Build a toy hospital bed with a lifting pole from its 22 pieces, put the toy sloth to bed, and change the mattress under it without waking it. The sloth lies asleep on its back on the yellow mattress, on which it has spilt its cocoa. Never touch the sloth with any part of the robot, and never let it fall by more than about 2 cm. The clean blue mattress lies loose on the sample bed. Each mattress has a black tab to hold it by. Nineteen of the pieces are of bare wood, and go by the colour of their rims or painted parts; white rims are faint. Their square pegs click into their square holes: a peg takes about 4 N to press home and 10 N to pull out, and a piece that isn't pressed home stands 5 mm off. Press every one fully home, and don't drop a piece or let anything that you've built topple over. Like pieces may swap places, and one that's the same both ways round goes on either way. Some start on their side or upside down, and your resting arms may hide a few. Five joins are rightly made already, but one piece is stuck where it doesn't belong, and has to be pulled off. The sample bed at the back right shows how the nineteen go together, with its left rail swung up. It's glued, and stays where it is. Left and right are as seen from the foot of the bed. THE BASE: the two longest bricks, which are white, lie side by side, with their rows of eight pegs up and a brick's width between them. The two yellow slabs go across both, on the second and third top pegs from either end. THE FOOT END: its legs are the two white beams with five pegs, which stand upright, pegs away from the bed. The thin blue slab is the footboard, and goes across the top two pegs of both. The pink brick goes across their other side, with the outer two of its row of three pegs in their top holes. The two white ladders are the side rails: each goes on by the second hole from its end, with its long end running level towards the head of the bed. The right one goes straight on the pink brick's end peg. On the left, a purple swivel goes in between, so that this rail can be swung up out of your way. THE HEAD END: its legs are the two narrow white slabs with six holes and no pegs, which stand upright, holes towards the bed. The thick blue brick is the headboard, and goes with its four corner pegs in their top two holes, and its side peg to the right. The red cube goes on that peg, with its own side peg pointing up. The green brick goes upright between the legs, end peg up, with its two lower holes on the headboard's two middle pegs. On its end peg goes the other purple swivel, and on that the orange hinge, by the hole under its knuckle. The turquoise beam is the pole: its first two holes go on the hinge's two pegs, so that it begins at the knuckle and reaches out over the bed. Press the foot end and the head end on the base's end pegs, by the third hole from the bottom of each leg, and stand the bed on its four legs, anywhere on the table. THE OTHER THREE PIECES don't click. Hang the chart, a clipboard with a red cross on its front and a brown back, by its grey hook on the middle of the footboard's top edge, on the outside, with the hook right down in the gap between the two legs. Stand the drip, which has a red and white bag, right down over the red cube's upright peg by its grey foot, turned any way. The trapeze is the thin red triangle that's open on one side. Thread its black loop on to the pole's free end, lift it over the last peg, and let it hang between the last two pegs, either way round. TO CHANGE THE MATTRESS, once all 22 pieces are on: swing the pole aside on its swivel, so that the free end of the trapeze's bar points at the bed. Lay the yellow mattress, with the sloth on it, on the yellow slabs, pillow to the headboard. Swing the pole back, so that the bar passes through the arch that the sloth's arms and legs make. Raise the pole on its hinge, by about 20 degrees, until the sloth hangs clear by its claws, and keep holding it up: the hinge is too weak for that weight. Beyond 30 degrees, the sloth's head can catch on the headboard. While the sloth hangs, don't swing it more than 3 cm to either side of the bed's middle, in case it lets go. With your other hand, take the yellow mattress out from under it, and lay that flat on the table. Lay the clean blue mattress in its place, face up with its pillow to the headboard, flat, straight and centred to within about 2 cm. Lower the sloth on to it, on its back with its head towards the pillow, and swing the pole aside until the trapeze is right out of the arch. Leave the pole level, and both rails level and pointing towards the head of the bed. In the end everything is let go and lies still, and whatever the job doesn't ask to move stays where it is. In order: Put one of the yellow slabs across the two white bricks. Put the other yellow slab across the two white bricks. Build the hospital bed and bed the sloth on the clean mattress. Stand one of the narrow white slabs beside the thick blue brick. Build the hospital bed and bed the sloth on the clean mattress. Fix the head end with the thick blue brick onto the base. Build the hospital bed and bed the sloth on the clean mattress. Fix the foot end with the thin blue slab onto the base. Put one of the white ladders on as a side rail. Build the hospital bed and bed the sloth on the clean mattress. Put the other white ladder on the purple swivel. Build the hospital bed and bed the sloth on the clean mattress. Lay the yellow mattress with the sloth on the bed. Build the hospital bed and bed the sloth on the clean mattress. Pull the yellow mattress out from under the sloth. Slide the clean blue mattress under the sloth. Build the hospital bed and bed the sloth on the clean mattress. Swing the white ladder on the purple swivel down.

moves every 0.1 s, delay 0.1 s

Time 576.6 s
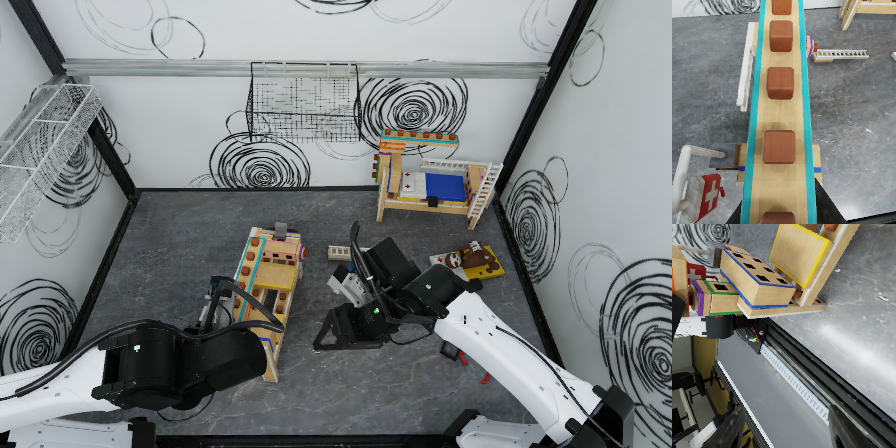C550 R498668322431572488566568530056 L458661328512567573599496486032

L504507501498502501490
L503508500497502502490
L502509499496502503490
L500509500497501504490
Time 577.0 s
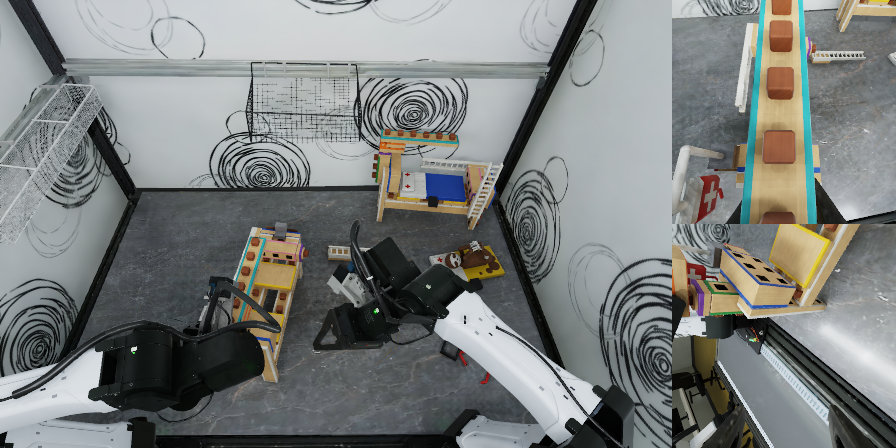C550 R498668322431572488566568530056 L458661328514567573599496485032

L499509501497501504490
L500508500497501504490
L501507499497501503490
L501507499497501503490
L501507499497501503490
L501507499497501503490
L501507499497501503490
L500500500500500500490
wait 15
L499504498498500502490
L498508497496501504490
L497512495495501505490
L496516493493501507490
L495519492491502509490
L495522491490502510490
L494524490489502510490
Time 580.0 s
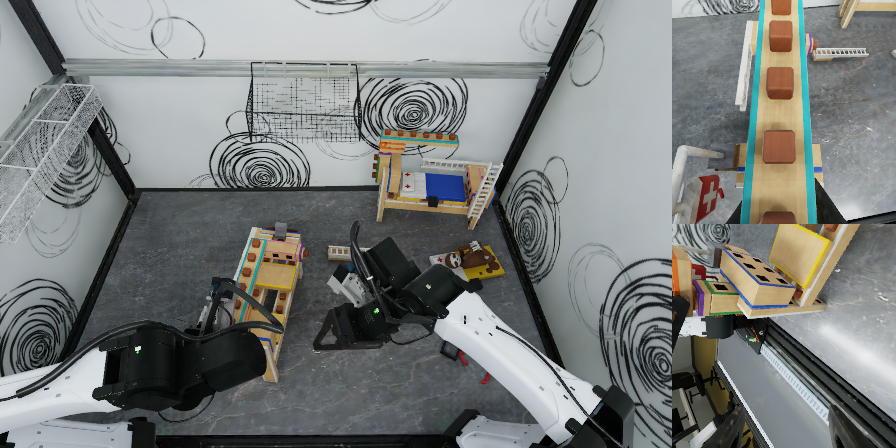C550 R498668322431572488566568530056 L458662328512568572599498485032

L493525488488503511490
L493525488488502511490
L493524489488502510490
L494517492491502507490
L496509495494501504490
L498504498497500502490
L501499501499500500490
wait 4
L501499500
L502496501500500499490
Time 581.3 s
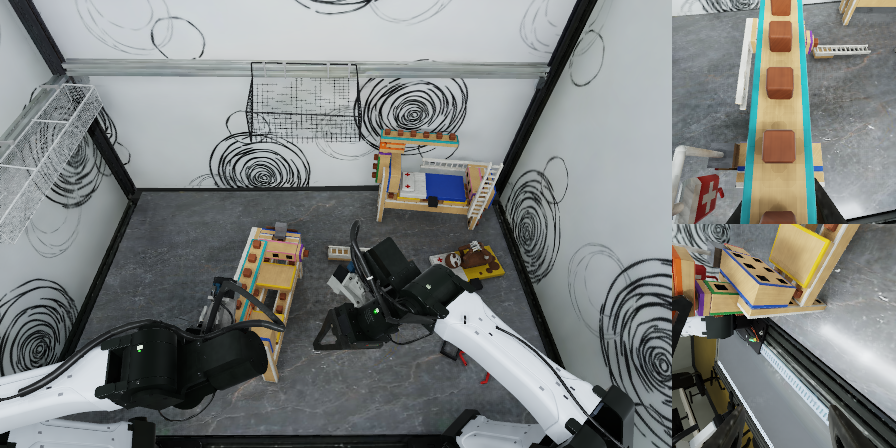C550 R498668322431572488566568530056 L458662328512569572599499485032

L503495501
L503495501501499497490
L503495501501499497531
L503494501501499496531
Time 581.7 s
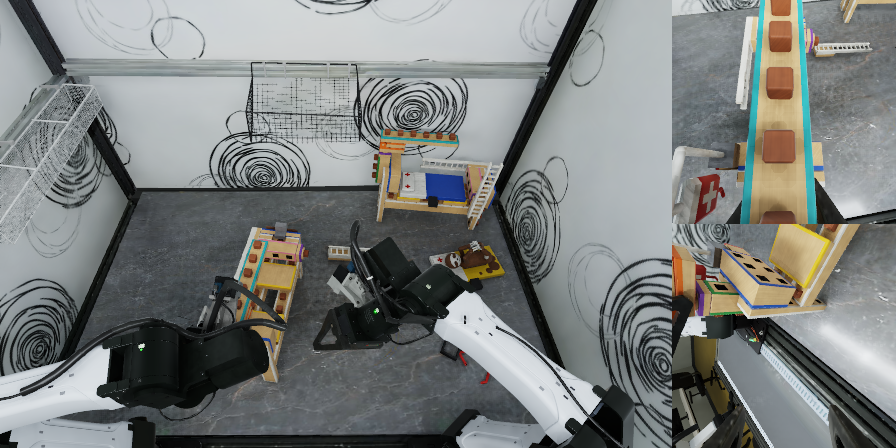C550 R498668322431572488566568530056 L458662328511569571599499485033

L503494501501500497527
L503494500501500497500
L503494500501500497500
L503494500501500497500
L503494500501500496500
L503494500501500497500
L503494500501500497500
L503494500501500497500
L503494500501500497500
L503495500501500497500
L503495500501500497500
L503494500501500497500
L503494500501500497500
L502495500501500497500
L503494500501500497500
L502495500501500497500
L502495500501500497500
L502495500501500497500
L502495500501500497500
L502495500501500497500
L502495500501500497500
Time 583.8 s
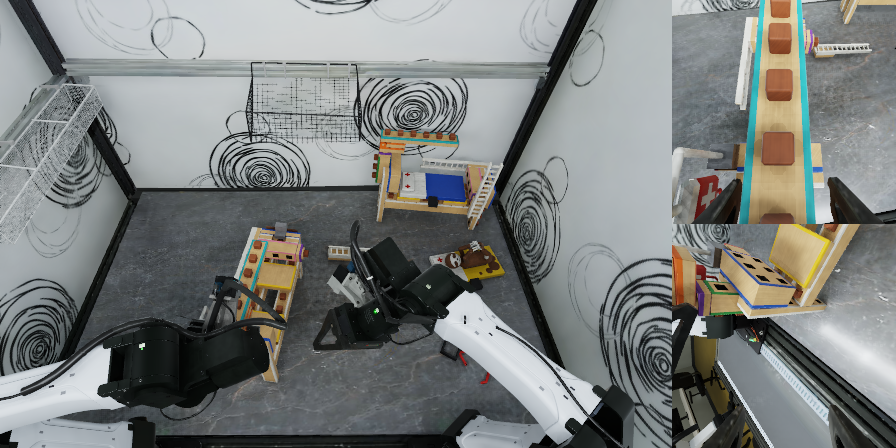C550 R498668322431572488566568530056 L459662328512569571599499485061

L502495500
L501495500
L501496499
L500496499
L500497499
L500497499
L500497499
L500497499
L500497500
R506507510500506497470 L497494497500499500500
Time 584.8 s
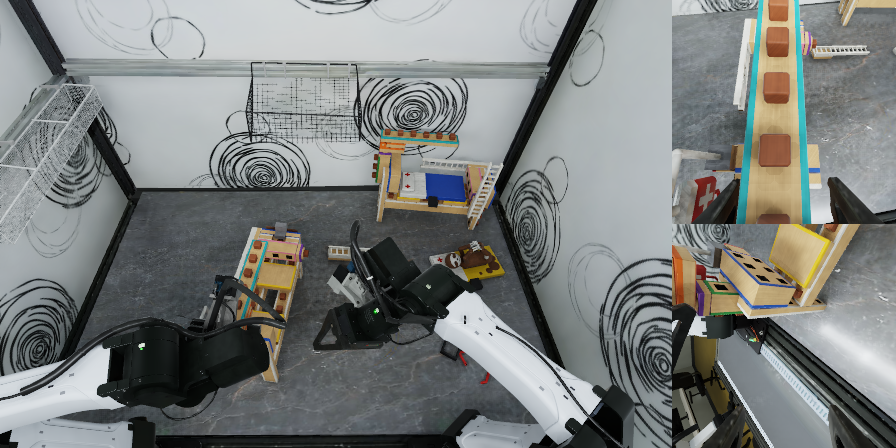C550 R498668322431572488566568530056 L459662329512569571599498485061

R513513519499513493470 L494491494500498501500
R522520529498520490484 L491486491500498502500
R527526534497524487500 L490485489500497504500
R536531539496529485500 L490481488500498504500
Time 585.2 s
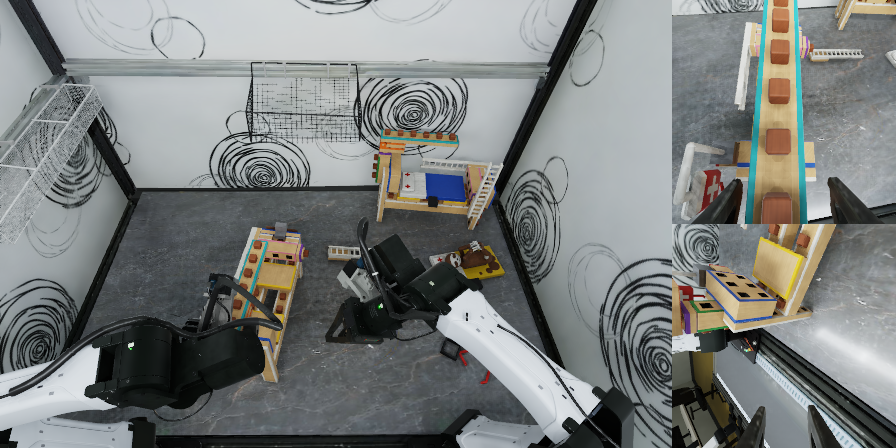C550 R502670328434575495573565521026 L459658327514569571599495486061

R542534541496532483500 L491478488500498504500
R548536541495534482500 L493473491501499499500
R552536538494535482500 L496470494502499495500
R555535533494535482500 L496473498503499494500
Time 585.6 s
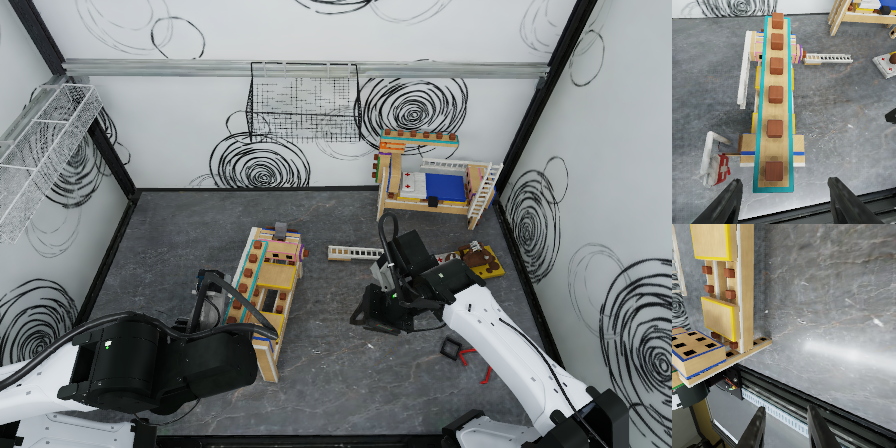C550 R514679339447584511584554493026 L459648323517568571598491485061

R558534529494535483500 L497477499503499494500
R561533524494535483500 L497488500502499498500
R563531520495536483500 L497495500
R564530515494536482500 L497500500
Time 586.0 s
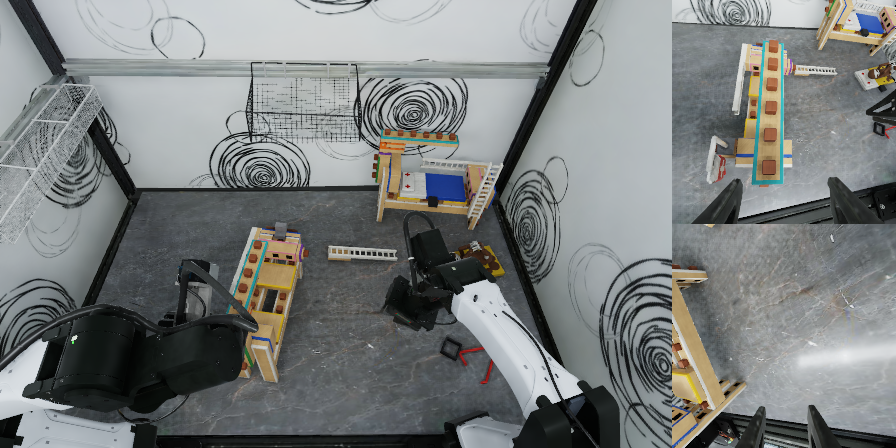C550 R532688348465591520583540460026 L459641323522565572597483485061

R565528510494536482500 L497501500
R567527505494536482500 L498501500
R569527500494536482500 L498501500
R569525494494535482500 L498501501
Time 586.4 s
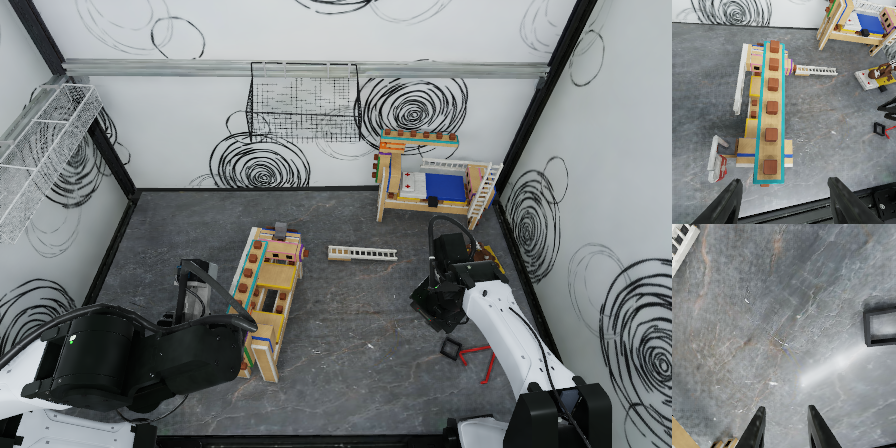C550 R550695351487596523568526431026 L459641323522566572598483485061

R568524490493535482500 L498501501
R563523486493533483500 L498501501
R559521482493531484500 L498501500
R550520481493526486500 L498501500
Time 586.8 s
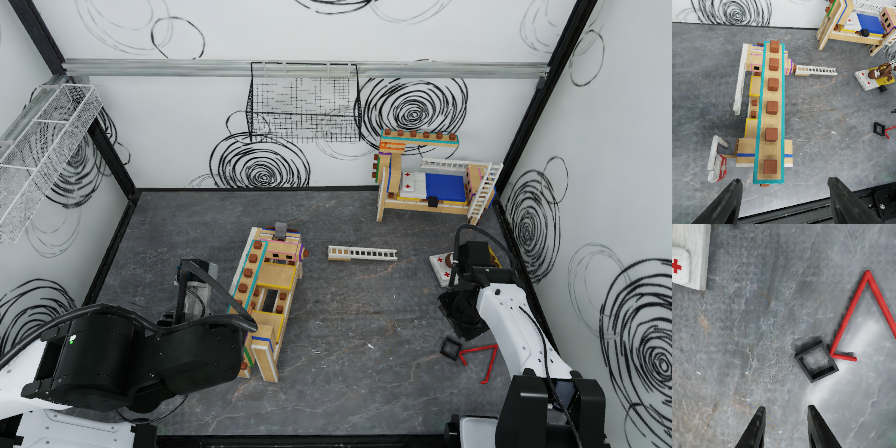C550 R569702348508598518543513411026 L459641323522565572598483485061

R544519481494523488500 L498501500
R531521485495515491500
R521523488495510493500
R512517493496505495500
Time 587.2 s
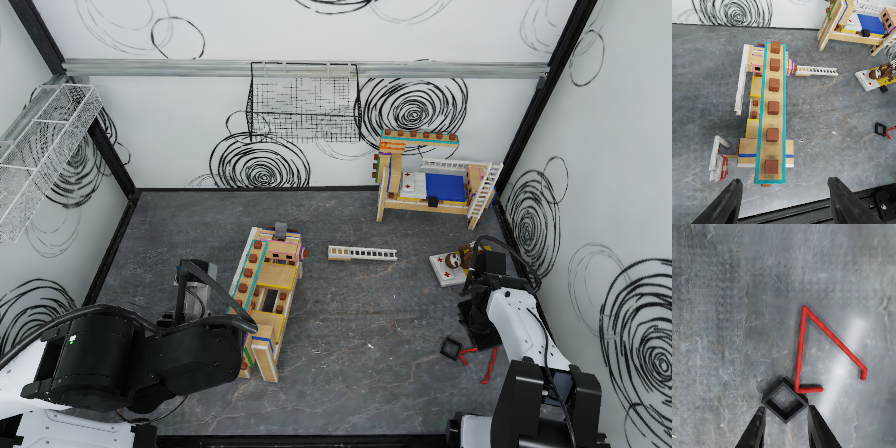C550 R581707343518598511524506403026 L458641323522565573598484485061

R509510496497503495500
R507504496498503495500
R507503495498502496500
R506504493497502496500
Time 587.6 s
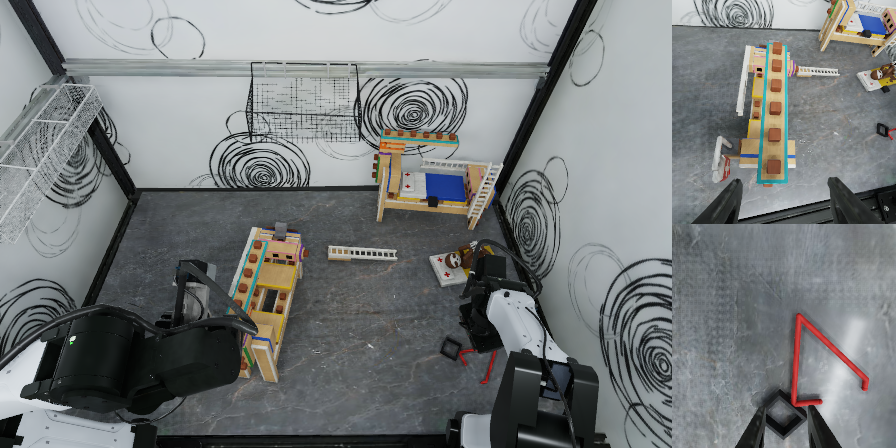C550 R582710344519598510522505403026 L458641323521565573598485486061

R506504493497502496500
R505504493497502496500
R506503493497502496500
R506503492497502496500
R505503492497502497500
R505503492497502497500
R505503493497502496500
R505503493497502496500
R505503493497502497500
R505503493497502497500
R505503492497502497500
R505503493497502497500
R505503493497502497500
R505503493497502497500
R504503493497502497500
R504503493497501497500
R504503493497501497500
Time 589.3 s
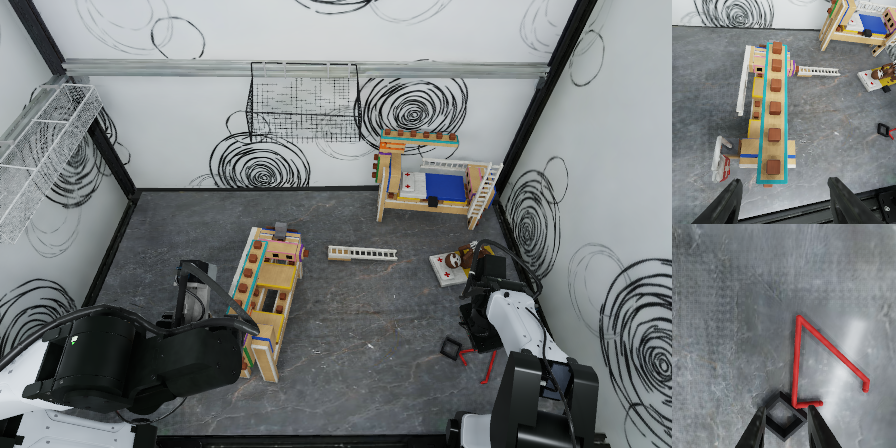C550 R582710344520598510522506403026 L458641323521565573598485486061

R504503494497501497500
R504502494497501497500
R504502494497501497500
R504502494497502497500
R504502494497502497500
R504502494497502497500
R504502494497501498500
R503502494497501498500
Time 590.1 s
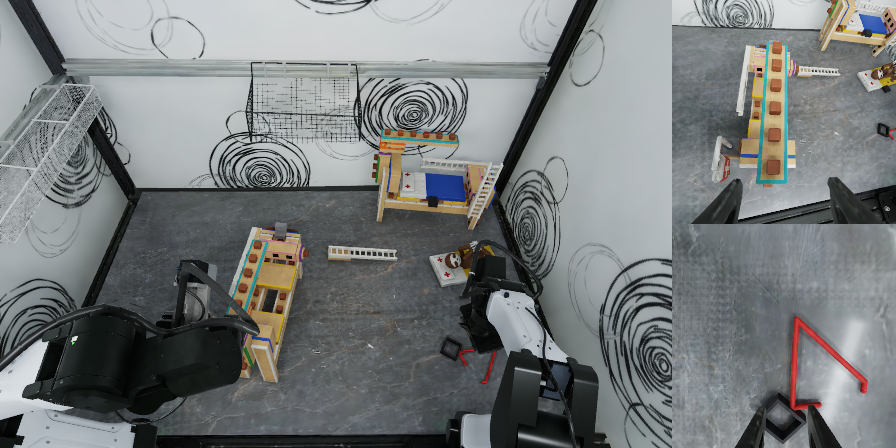C550 R583710343521597510521505402026 L458641323521565573598485486061

R503502494497501498500
R503502495497501498500
R503502494497501498500
R503502494497501498500
R503502494497501498500
R503502494497501498500
R503502494497501498500
R502502495497501498500
R502503495
R501502496
R501502496
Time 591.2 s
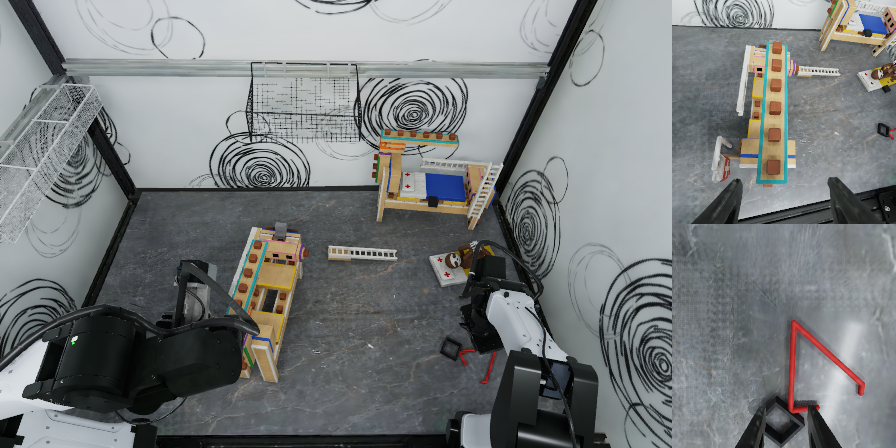C550 R583710343522597509521504402026 L458641323521565573598485486061

R500502497
R500502497
R500502497
R500502497
R500502497
R500502497
R501508499500500500500
R501514502
R501516503
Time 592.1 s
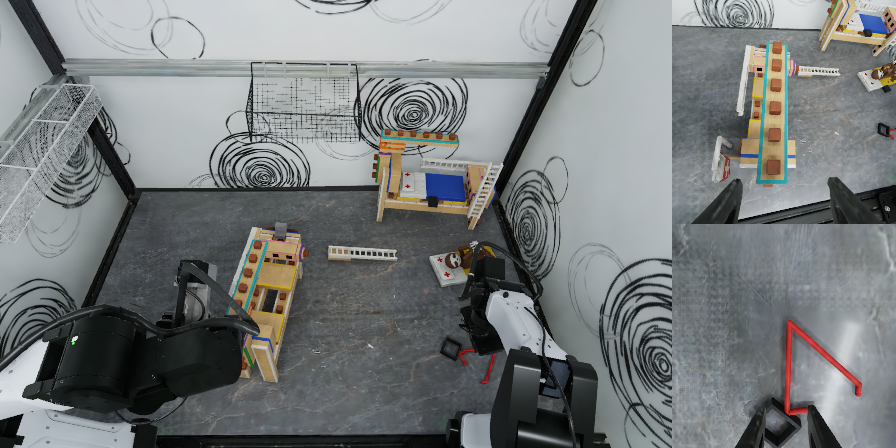C550 R583712342522597507521502402026 L458641323521565573598485486061

R502513507
R503511508504500499500
R503511508503500499500
R503511507503499499500
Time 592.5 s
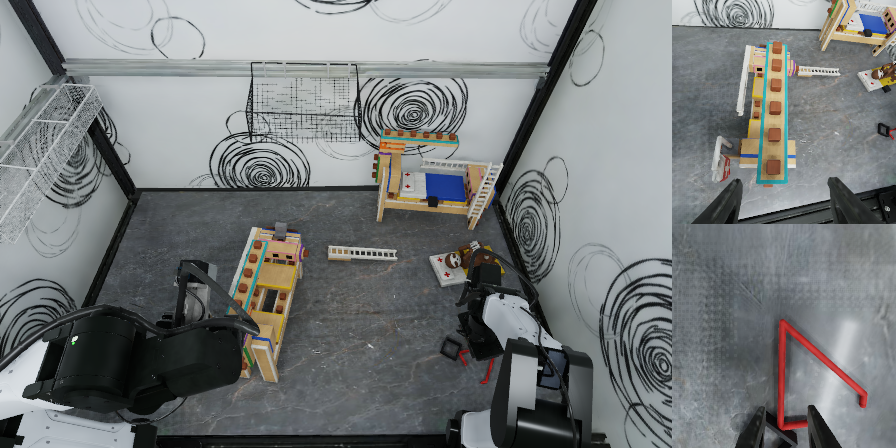C550 R583717341522597505521500402026 L458641323521565573598485486061

R503508508503499499500
R502506506503499499500
R503506506
R502507504
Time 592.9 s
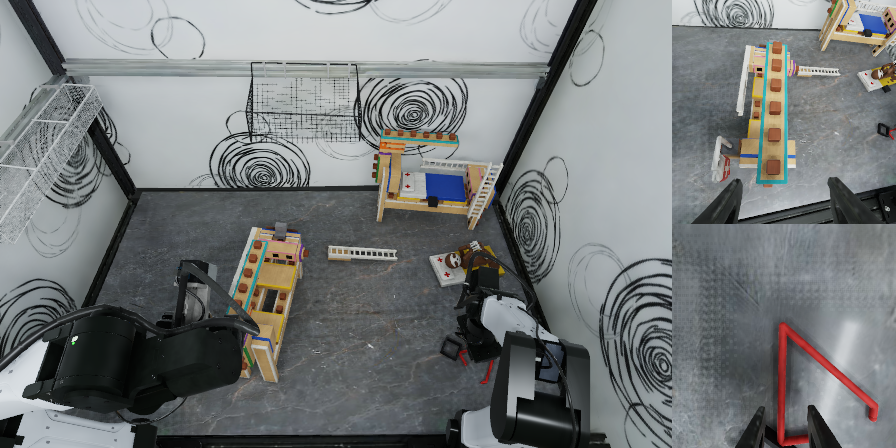C550 R583720341522597505520501402026 L458641323521565573598485486061

R502507503501499499500
R502505504
R502503505
R502501505
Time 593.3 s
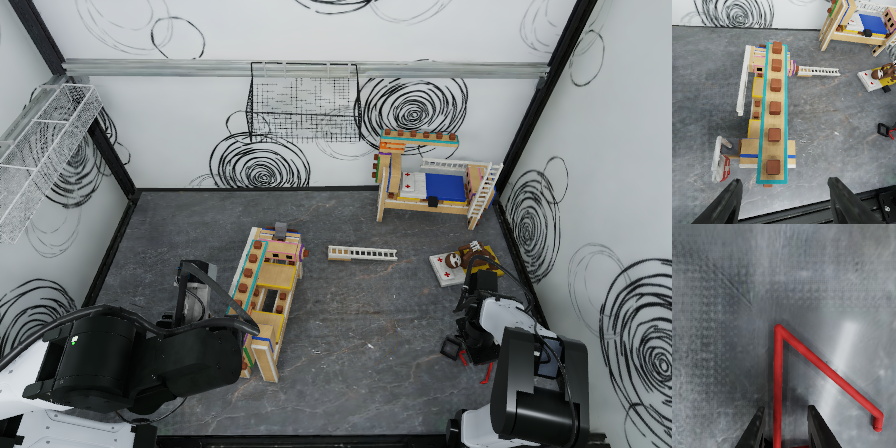C550 R584722341523597505520500402026 L458641323521565573598485486061

R502500505
R502499505
R501500504
R501499504
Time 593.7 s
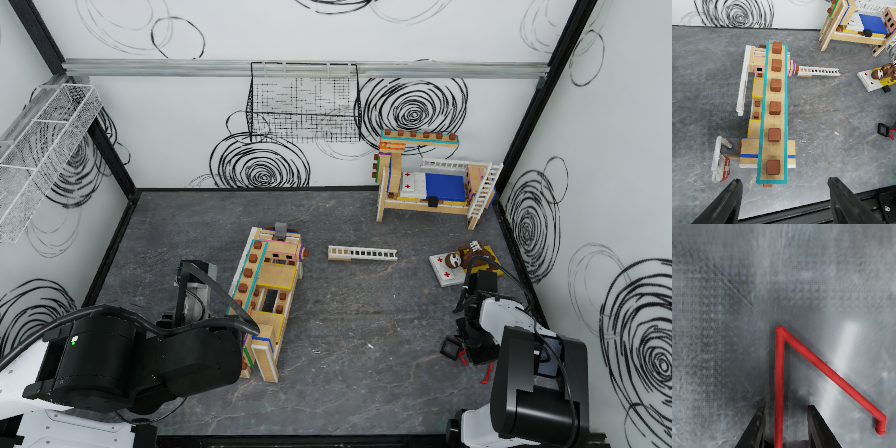C550 R584723341523597505520500402026 L458641323521565573598485486061

R501499504
R501499504
R501499504
R501500504
R501500503
R501500503
R501500502
hold
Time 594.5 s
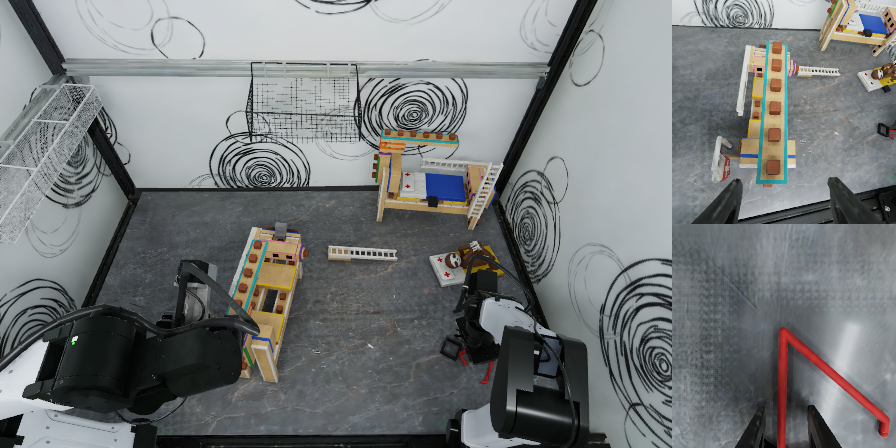C550 R584722341523597506520501402026 L458641323521565573598485486061

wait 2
R501500501500499500474
R501500501500500500474
R500500501500500500490
hold
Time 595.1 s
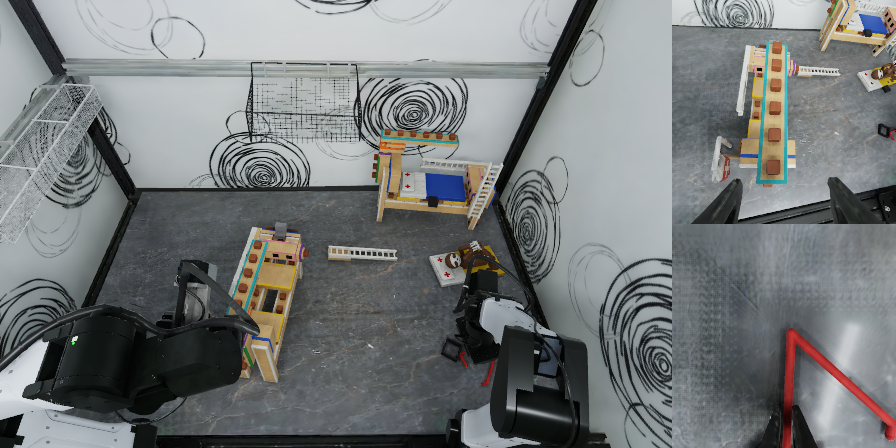C550 R584723342523597506521501402005 L458641323521565573598485486061

hold
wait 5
R500495497498500501496 L506502498496508502513
R499490494496500501496 L511505495492515505513
R498482494497500501496 L517503493490524505508
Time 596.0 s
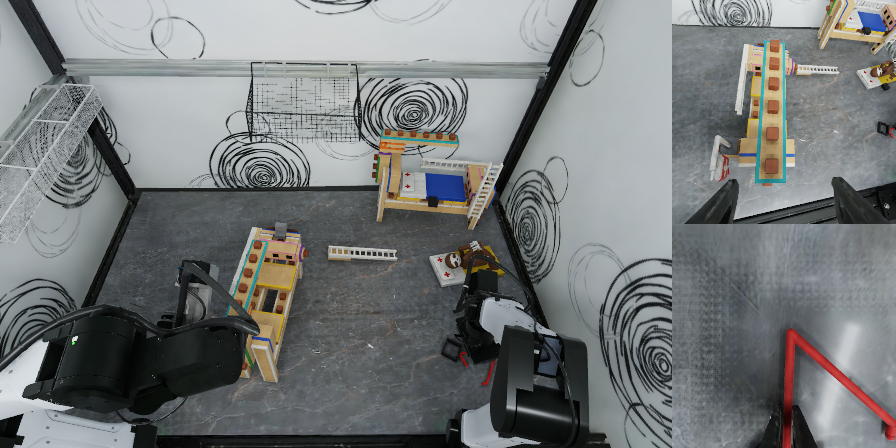C550 R584722342523597506521501402005 L459642322522567571598486483070

R498474496498500501496 L520499493489529505500
R494468503502499503496 L525488495492536501500
R490464509505499505496 L529478496495541497500
R478466520509497509496 L531471499501544493500
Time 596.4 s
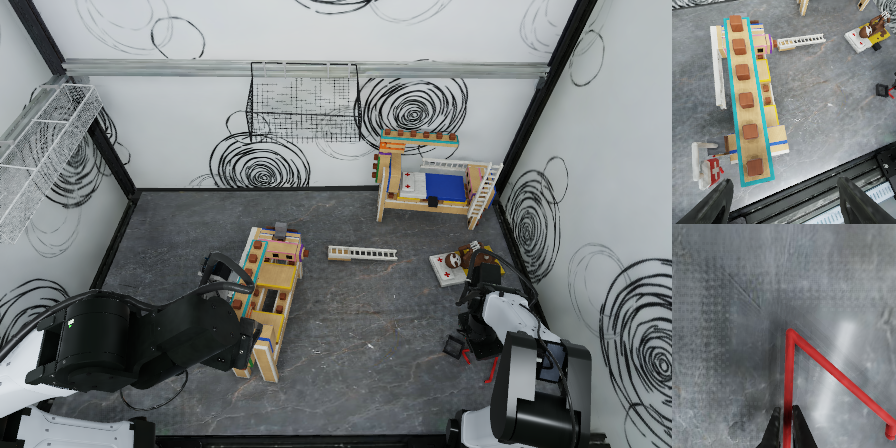C550 R584716342523597504521500402005 L463643322532576557592489463074

R467470527511495513496 L531467500507545490500
R455471532513493516496 L529465501513544487500
R448469534514492518496 L526461501518543484500
R442465534515491521496 L521462501524541484500
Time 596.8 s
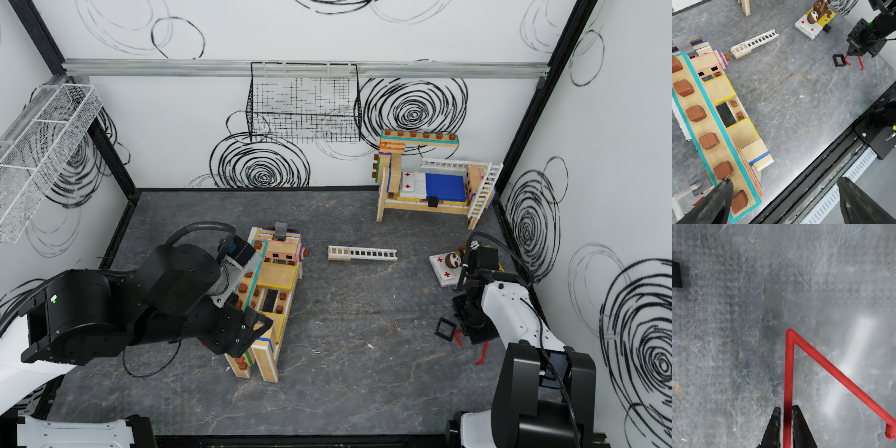C550 R576708350514598514526510404005 L469639325553573542573485434074

R437461533516491523496 L519465501527539484500
R433457529515490524496 L516468501530536485500
R430454525514488525496 L514467502532533485500
R429451520513487525496 L511468501533529486500
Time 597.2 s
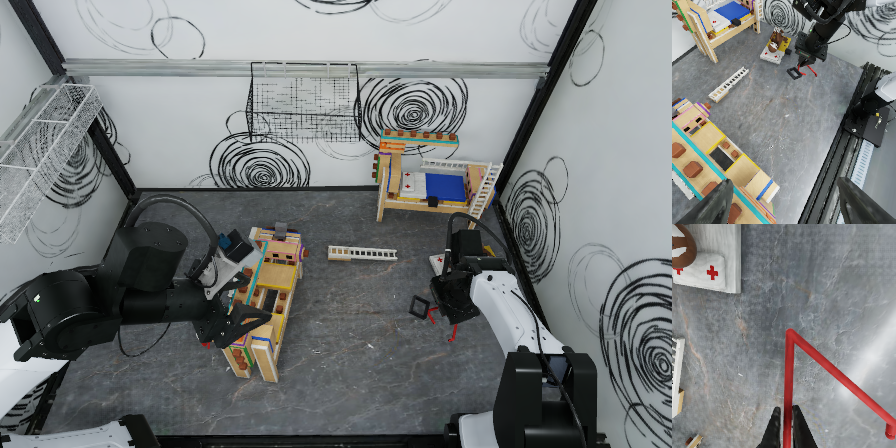C550 R560699360495596527533527410005 L471634328572560535549493413074

R429449515512487525496 L508468501533526487500
R429447508510486526496 L507471501530521488500
R429445503509485526496 L506474503526516489500
R430443496508484526496 L510481503519511491500
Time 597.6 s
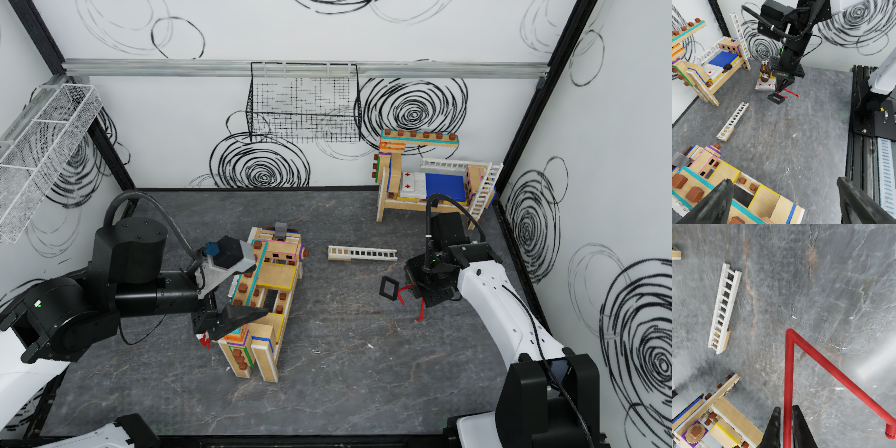C550 R540688366472590534539543418005 L472632331583546532531511405074

R430442491507483526496 L514487504513507493500
R431440484505482526496 L512488501508505495500
R433438480505482526496 L508489499506504496500
R436437474504481525496 L505488499505503496500
